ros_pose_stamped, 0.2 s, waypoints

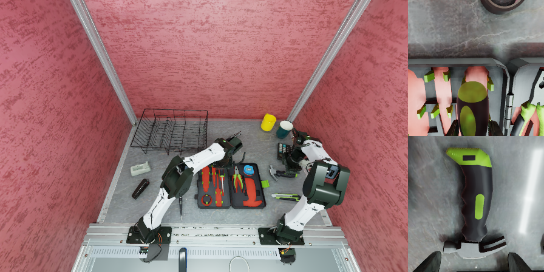R 314 -400 78, 0 0 -100, -100 6 0, 64. L 323 -43 72, 15 -3 -99, 0 -100 3, 26. Camera -113 58 898, 62 0 -78, 1 -100 1
right_pose: {position: {x: 0.3139, y: -0.3999, z: 0.0776}, orientation: {x: -0.687, y: 0.727, z: 0.002, w: 0.001}}
right_gripper: {position: 0.0645}
left_pose: {position: {x: 0.3233, y: -0.0432, z: 0.0719}, orientation: {x: 0.997, y: 0.002, z: 0.076, w: 0.017}}
left_gripper: {position: 0.0264}

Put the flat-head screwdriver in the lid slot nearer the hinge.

right_pose: {position: {x: 0.3137, y: -0.3997, z: 0.0776}, orientation: {x: -0.687, y: 0.727, z: 0.002, w: 0.001}}
right_gripper: {position: 0.0639}
left_pose: {position: {x: 0.3265, y: -0.0460, z: 0.0700}, orientation: {x: 0.996, y: 0.001, z: 0.084, w: 0.018}}
left_gripper: {position: 0.0000}
